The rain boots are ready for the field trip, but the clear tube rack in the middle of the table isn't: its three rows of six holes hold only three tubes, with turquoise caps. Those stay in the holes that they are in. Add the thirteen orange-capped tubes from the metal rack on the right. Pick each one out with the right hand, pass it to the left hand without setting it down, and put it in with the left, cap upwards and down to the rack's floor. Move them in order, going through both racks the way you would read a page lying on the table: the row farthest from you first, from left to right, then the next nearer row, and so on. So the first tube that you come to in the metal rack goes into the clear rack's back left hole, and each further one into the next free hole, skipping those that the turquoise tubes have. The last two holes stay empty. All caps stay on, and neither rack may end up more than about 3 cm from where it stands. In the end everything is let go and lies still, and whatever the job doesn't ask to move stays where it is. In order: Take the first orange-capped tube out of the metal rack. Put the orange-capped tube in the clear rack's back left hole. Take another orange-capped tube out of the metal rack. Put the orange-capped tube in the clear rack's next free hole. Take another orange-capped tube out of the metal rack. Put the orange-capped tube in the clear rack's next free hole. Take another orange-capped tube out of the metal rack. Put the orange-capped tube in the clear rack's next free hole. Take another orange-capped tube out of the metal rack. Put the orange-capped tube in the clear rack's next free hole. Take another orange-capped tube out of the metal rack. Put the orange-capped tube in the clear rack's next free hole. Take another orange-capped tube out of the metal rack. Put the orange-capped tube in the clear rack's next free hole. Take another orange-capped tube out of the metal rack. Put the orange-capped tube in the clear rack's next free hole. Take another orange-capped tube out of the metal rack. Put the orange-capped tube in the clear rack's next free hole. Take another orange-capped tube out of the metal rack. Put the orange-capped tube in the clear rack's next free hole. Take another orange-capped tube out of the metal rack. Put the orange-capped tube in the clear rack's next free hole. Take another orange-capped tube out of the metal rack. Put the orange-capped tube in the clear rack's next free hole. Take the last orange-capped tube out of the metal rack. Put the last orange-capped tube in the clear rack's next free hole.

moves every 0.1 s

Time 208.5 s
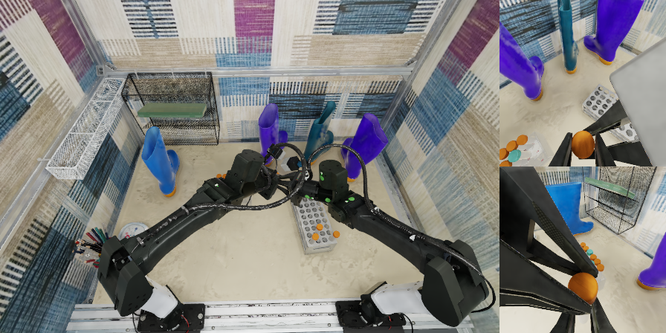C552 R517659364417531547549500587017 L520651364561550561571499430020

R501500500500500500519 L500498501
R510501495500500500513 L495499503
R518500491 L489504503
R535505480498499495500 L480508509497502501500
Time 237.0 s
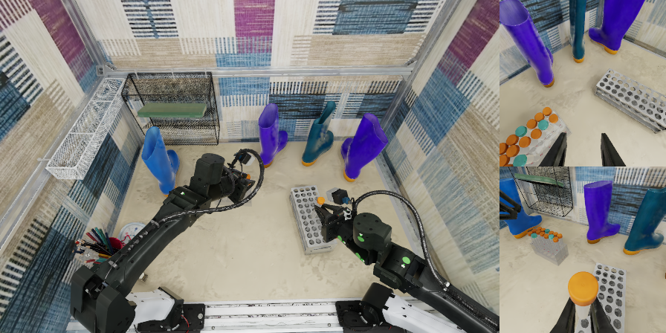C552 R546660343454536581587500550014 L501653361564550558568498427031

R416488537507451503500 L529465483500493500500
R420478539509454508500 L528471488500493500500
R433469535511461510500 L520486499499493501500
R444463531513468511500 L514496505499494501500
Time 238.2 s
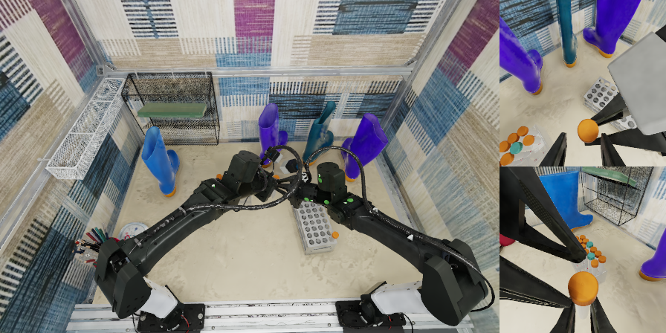C552 R518662364419535546550503586014 L518654362561554558570499428031

R494486501505497503500 L507485508504497496500
R496491501504498502500 L505483506504497496500
R498494500 L504485503503498497500
R499496500 L503487502503498497500
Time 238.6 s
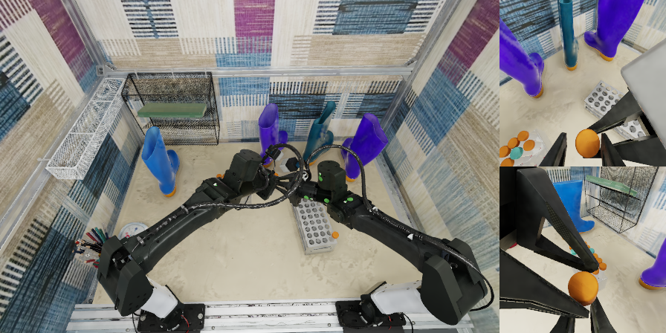C552 R516660364417532546548501588014 L519653364561553560570499429031

R500498500 L503488502502498497500
L503489502502498498500
L503490501502498498500
L502493501
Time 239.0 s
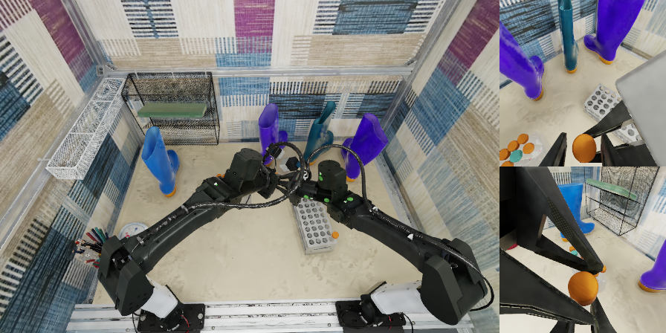C552 R516659364417530546548500588014 L520651364561551560571499429031

R501502500 L500496501
R501502500 L499497501
R501502500 L499498501
R501502500 L500498500
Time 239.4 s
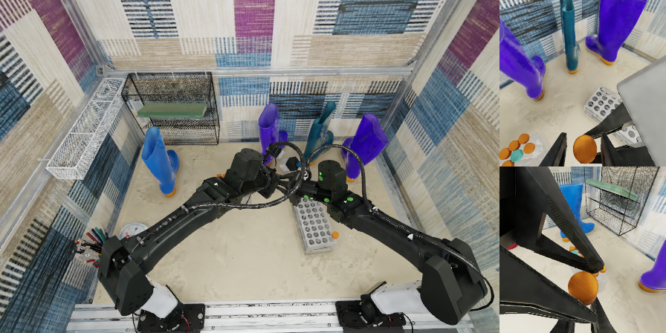C552 R516659364416530546548500588014 L520651364561551561572499430031

R501502500 L500498500
R501502499
R501502500
R501502500 L500499499500500500494
L500499499500501500494
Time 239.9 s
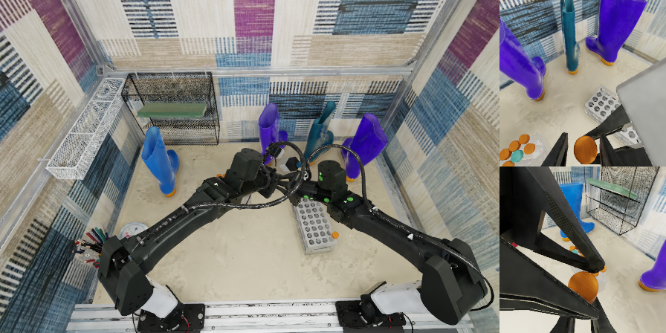C552 R516659364417531546548500588014 L520651364561550562572499430027

L500499499500500500488
L500499500500500500488
L499499501500500500488
L499499501500500500489
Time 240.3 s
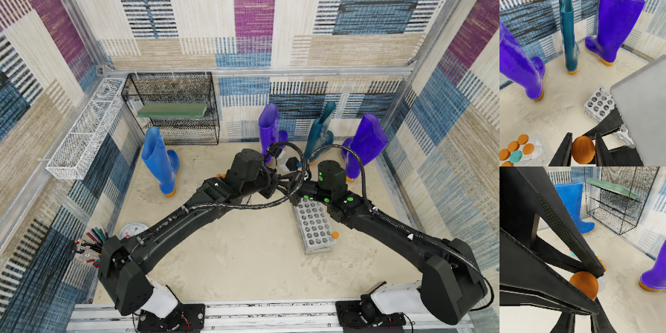C552 R516659364417531546548500588014 L520651364561550561571499430020

L499499500500500500494
L500499500500500500494
L500499500500500500494
L500499500500500500504
hold
R500502499
hold
hold
R500502499
R500502499
R500502499
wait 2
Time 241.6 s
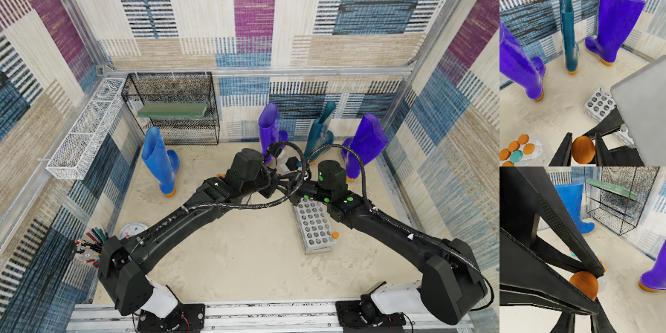C552 R516659364416531546548500588014 L520651364561550561572499430020

hold
hold
R500502499499500499519
R501502499499500499519
R510501494500500500512 L493501503
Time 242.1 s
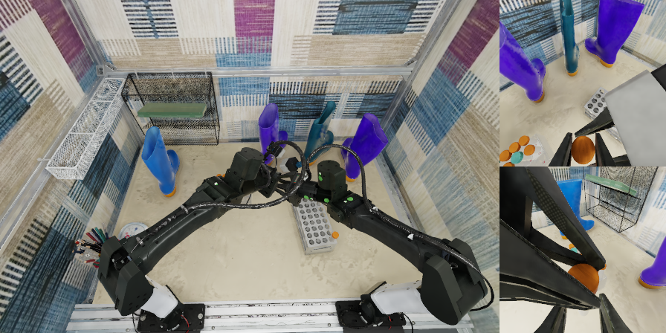C552 R517660364417533546549501587032 L520650364561550562572499430020

R519498490 L487504506
R536502479 L475506511
R548503470502500501500 L465506514
R555511461 L457507514499502500500
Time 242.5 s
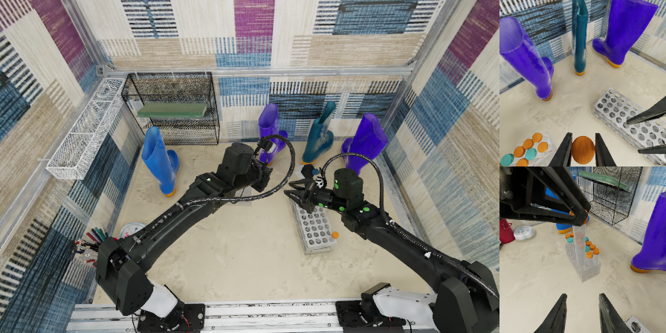C552 R530662358420533550553501585032 L512650370559549564574498433020

R557515456502499500500 L454508512499504499500
R557521454501498500500 L454509510498505499500
R556524452500498500500 L455511509498506499500
R555527451499496500500 L457512508498507498500
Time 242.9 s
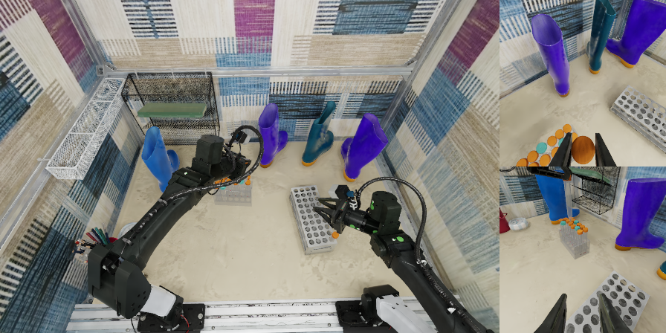C552 R553668346425531558561498579032 L495650378559548565576496435020

R552530448497495501500 L457515506497507498500
R540530451497492502500 L465518503497507499500
R527529453497489504500 L474521500498508499500
R510521461498487506500 L486524496497508500500
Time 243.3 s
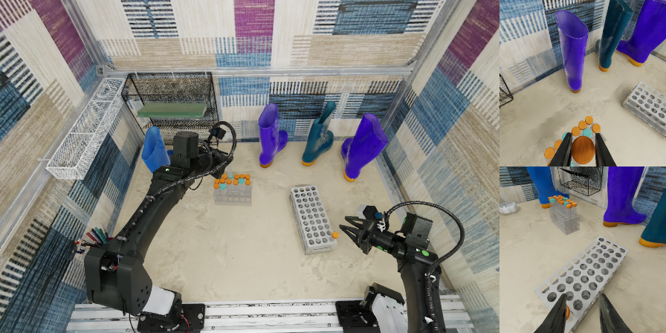C552 R572679336430537561565499576032 L482652382560547564575494434020

R501508469502488506500 L492524496497507500500
R494494478506490505500 L498517496498506500500
R491488486507493504500 L501515497498505500500
R491485492507495504500 L501515497498504500500
